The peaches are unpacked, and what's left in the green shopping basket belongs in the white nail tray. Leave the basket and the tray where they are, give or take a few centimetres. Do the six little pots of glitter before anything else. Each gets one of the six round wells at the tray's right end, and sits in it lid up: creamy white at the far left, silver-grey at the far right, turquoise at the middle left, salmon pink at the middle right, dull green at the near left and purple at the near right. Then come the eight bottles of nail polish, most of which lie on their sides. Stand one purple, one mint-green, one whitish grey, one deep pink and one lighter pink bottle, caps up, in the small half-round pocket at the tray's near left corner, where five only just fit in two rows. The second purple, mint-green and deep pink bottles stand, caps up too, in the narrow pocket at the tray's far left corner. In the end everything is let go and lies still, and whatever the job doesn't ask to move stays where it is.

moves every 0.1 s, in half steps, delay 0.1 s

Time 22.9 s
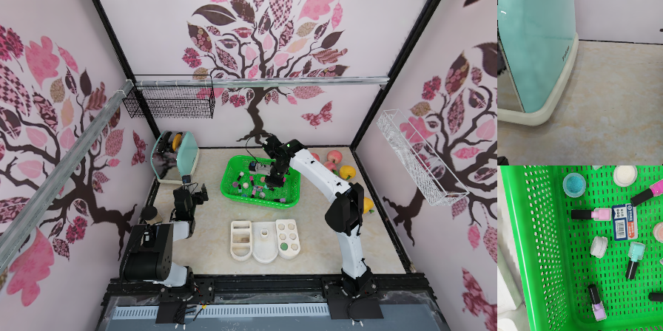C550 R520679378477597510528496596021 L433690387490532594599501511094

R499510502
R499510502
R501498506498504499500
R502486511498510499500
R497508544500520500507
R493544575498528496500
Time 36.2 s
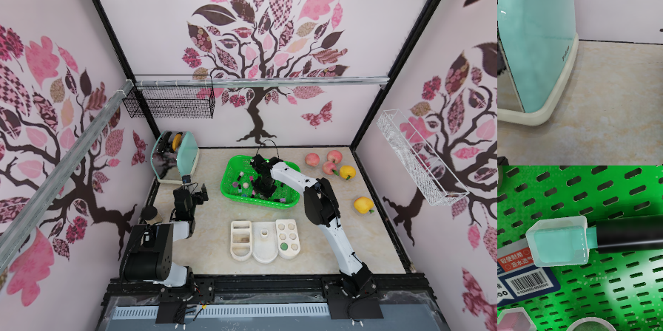C550 R512715387488599504583512445041 L433690387490532594599501511094

R499498502500500500480
R499498502500500500489
R499500502500500500494
R503504495498500499494
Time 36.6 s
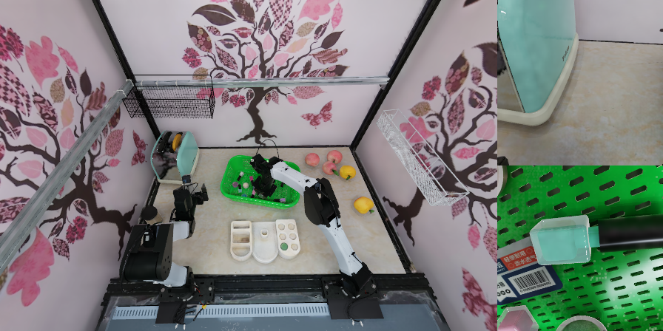C550 R512714387487599504583513445027 L433690387490532594599501511094

R508504488495498497494
R506484484494492498504
R504462483493484500500
R488418492502462511500
R478386500510440521500
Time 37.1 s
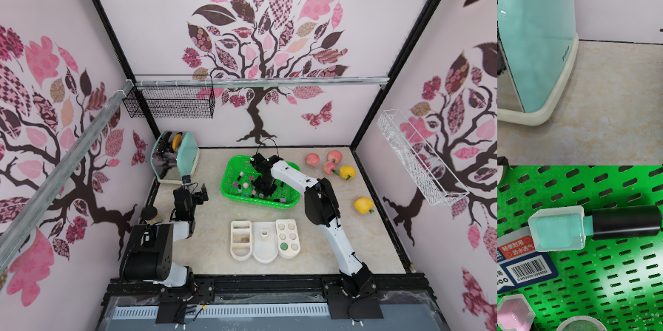C550 R511707386485599503587515453027 L433690387490532594599501511094

R484382509520416531500
R494388516529398536500
R512430522536388536500
R519466532543382536500
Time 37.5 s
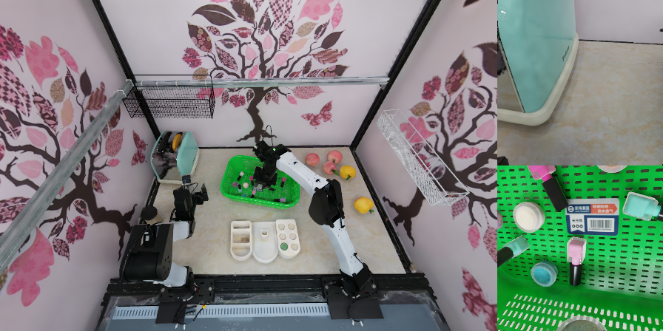C550 R510690388469595505595531492027 L433690387490532594599501511094

R512506532552380535500
R502528530560378536500
R486540524571378538500
R476536525580380542500
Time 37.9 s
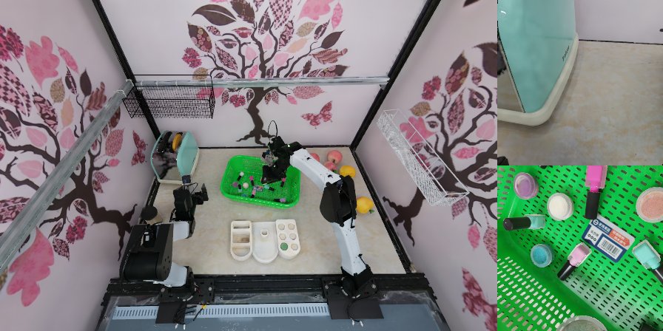C550 R516694391454589503578539548027 L433690387490532594599501511094

R466534518588384545500
R459532514594388546500
R461540498588400542500
R462542489581412537500
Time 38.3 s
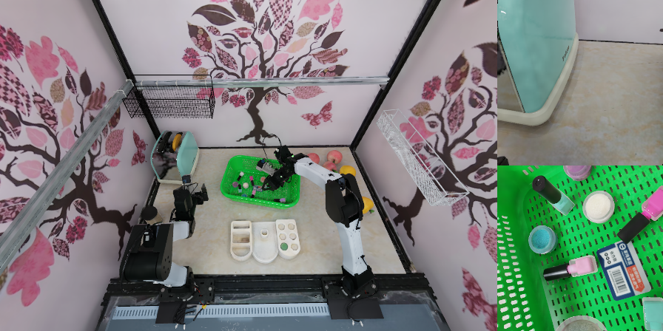C550 R514704389438578502535525590027 L433690387490532594599501511094

R469540489565432532500
R475534491552450527500
R479524496534468521500
R485524497520478516500
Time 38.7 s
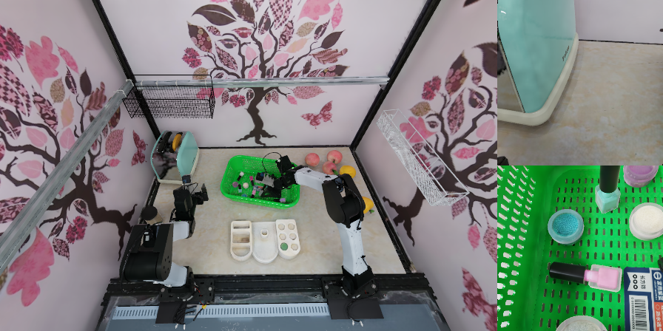C550 R513712387431572503508504600027 L433690387490532594599501511094

R487514498513486513500
R489514495505490511500
R492518490499494509500
R494518487497494508500
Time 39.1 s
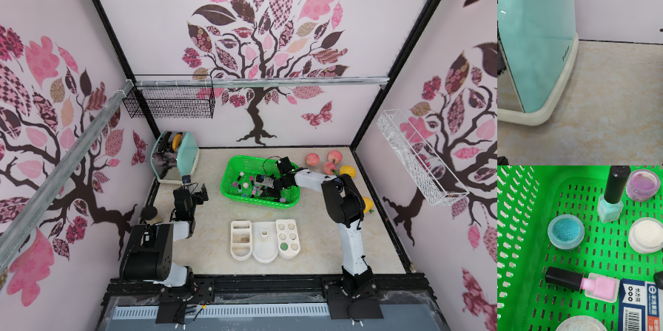C550 R512712388429570505504497600027 L433690387490532594599501511094

R496518488497494508500
R496518488496494507500
R495516489496496507500
R497514493497498505500
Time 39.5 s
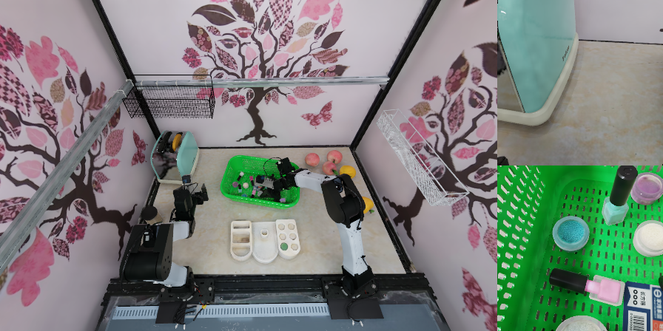C550 R511712387427568503502497600027 L433690387490532594599501511094

R501516496
R502514497
R503514499
R503512499
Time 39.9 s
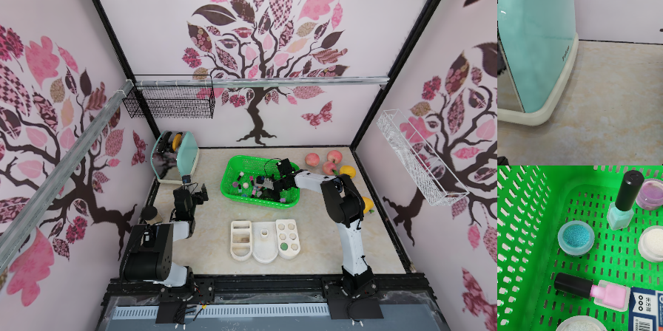C550 R511713386425567503501498600027 L433690387490532594599501511094

R503510499
R503504499
hold
hold
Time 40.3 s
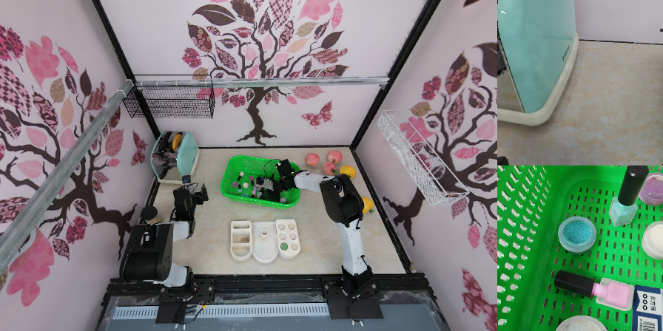C550 R511714386426567502501498600027 L433690387490532594599501511094

hold
R502498501500500500517
R499498502500500500517
R499498502500500500511
hold
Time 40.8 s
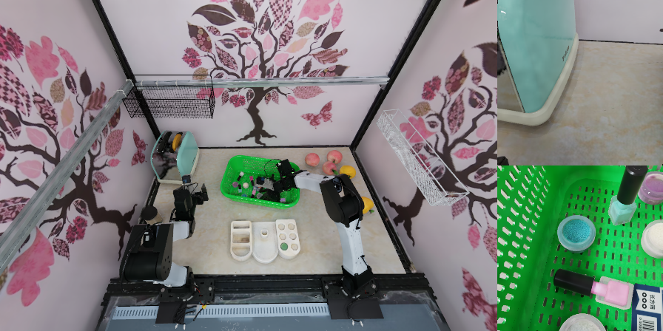C550 R511714386426567502501498600043 L433690387490532594599501511094

R502502497498500499500
R504504493495500497500
R516498491492504487500
R526490491487508477500
R539468521489520459500
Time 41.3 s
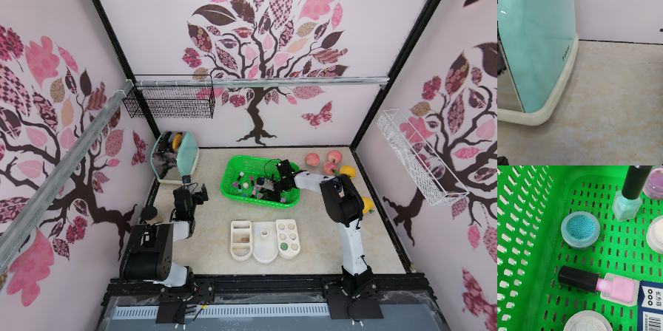C550 R512715384428570499502503600043 L433690387490532594599501511094

R544442553493530445500
R545438540494534433500
R549460502489536423500
R544506455482530423500
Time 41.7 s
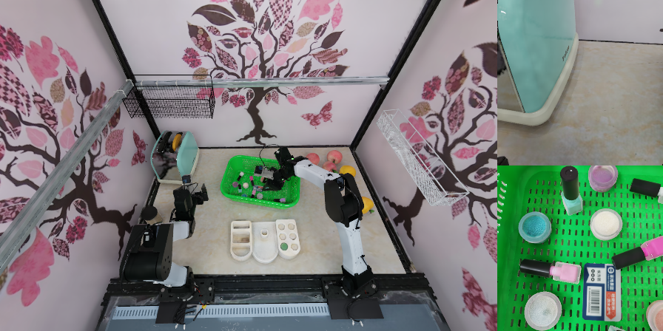C550 R517702395447584511518498598043 L433690387490532594599501511094

R527528431480522426500
R512530443485514444500
R506520466492512458500
R512506486496510473500
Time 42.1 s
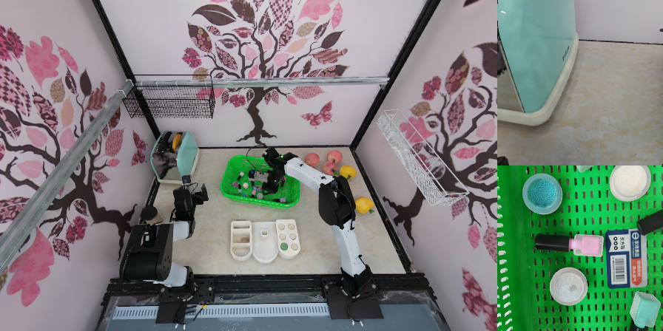C550 R516706386472596506523501597043 L433690387490532594599501511094

R512496496499506483500
R512494501501504488500
R507494500503502492500
R504496501502502494500
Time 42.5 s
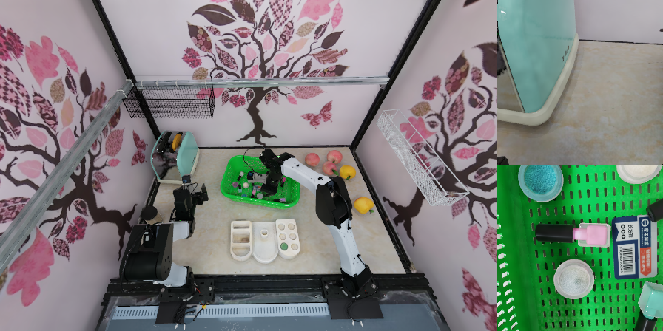C550 R518706386477597505525501597043 L433690387490532594599501511094

R504496501502502494500
R503496499
hold
hold
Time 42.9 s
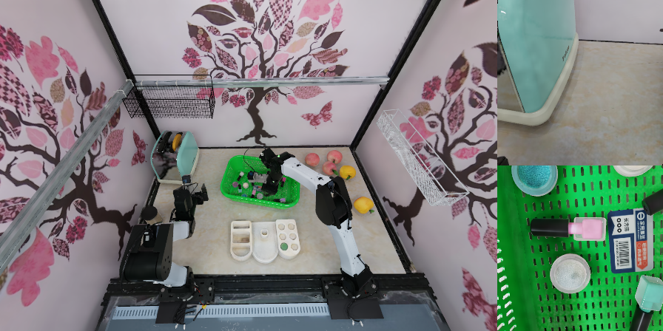C550 R519705386480598506527499596043 L433690387490532594599501511094

R497500498
R494500498
R496500499
hold
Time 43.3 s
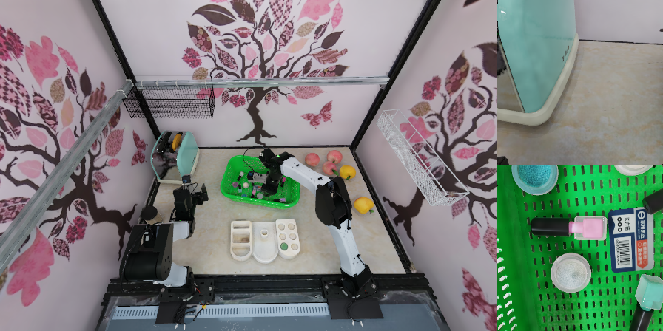C550 R518705386480598506526499596043 L433690387490532594599501511094

hold
hold
R482510502502486501500
R463518502502472501500
R455534503502468501500
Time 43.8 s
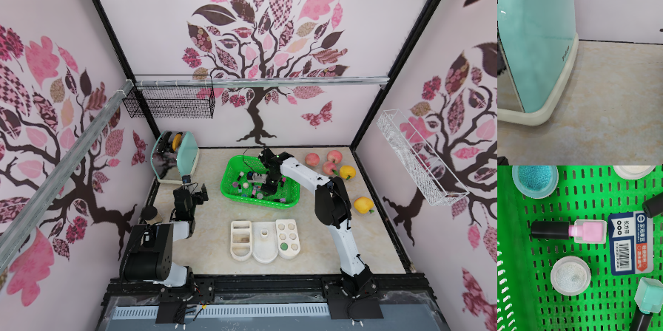C550 R516706387480598507523498597043 L433690387490532594599501511094

R456546497502470501500
R477548492497480501500
R490542493499488502500
R497526498499492504500
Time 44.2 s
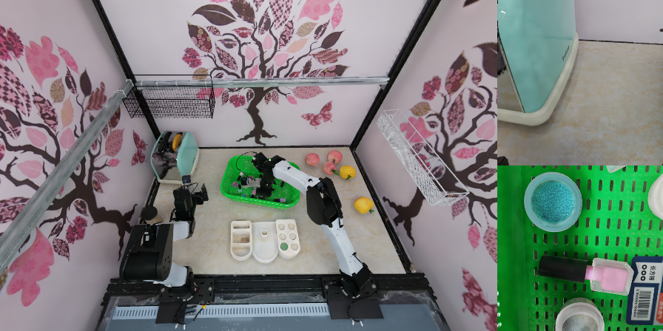C550 R512713386481598504513499599043 L433690387490532594599501511094

R498516496499494504500
R497508498499494504500
R498504496
R499506494
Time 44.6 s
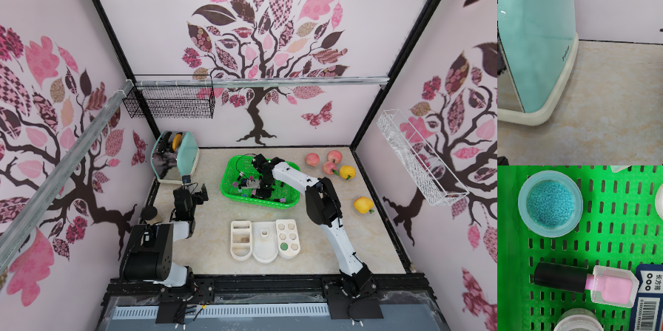C550 R511715387480598504512498599043 L433690387490532594599501511094

R499506494
R501502496
hold
hold
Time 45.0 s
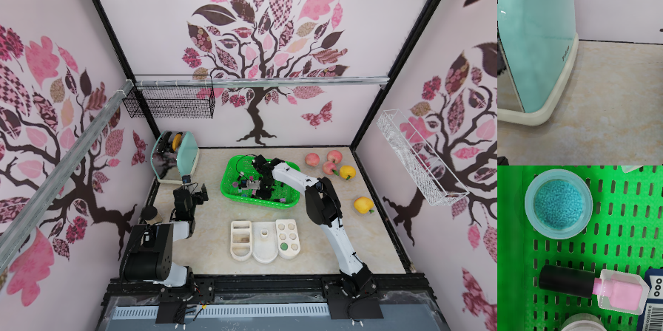C550 R511716386479598503510499599043 L433690387490532594599501511094

R502496501
R501494503
R502494501
R502494501
R499496502500500500477
